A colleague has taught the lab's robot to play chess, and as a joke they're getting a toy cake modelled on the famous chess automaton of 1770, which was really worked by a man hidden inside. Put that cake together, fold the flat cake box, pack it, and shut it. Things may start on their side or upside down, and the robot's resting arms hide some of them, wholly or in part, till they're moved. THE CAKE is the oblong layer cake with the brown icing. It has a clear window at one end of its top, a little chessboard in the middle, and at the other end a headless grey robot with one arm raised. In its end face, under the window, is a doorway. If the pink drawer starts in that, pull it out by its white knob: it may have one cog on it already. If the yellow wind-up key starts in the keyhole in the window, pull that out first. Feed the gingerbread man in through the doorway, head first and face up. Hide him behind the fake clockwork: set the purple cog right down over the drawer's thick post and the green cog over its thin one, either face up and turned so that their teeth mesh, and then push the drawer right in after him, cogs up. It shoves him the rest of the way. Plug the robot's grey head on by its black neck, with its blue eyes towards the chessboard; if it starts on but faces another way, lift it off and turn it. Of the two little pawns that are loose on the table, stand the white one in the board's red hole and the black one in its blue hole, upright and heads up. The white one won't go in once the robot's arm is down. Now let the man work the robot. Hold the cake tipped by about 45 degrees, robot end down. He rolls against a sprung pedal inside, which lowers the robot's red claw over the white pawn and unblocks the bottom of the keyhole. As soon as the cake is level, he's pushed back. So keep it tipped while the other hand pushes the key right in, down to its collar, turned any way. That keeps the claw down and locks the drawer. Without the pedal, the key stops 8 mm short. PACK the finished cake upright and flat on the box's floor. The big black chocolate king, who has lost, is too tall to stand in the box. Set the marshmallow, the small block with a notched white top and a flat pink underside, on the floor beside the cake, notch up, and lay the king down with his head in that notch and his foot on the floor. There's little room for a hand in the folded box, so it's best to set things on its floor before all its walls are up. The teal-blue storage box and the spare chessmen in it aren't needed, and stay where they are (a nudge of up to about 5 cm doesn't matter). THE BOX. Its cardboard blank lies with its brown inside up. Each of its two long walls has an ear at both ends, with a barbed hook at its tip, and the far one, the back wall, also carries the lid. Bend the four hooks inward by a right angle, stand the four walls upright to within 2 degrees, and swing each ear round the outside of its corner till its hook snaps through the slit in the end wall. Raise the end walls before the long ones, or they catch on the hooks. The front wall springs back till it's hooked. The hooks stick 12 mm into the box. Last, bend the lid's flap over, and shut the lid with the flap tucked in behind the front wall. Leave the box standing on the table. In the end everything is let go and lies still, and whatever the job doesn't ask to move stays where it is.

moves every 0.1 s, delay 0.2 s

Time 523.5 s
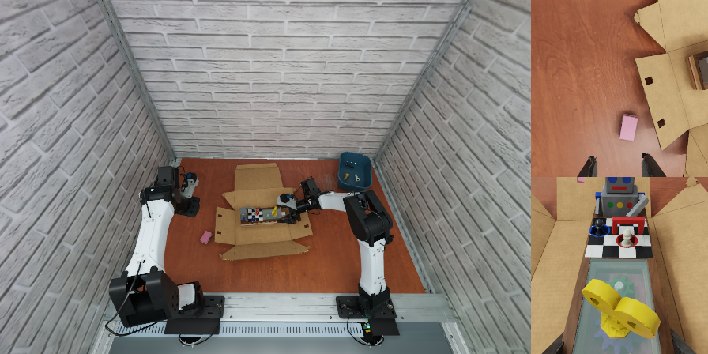C551 R515716368413549494494502600068 L434678354506591541598501483030

R494505506504501504500
R495506505503501504500
R496504505503501503500
R496503505502501503500
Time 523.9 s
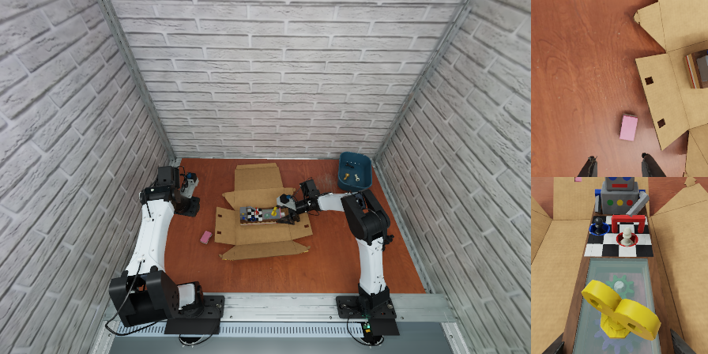C551 R515718369412547494494501600068 L434678354506591541598501483030

R496502505502501502500
R497502504
R497503504
R497503504
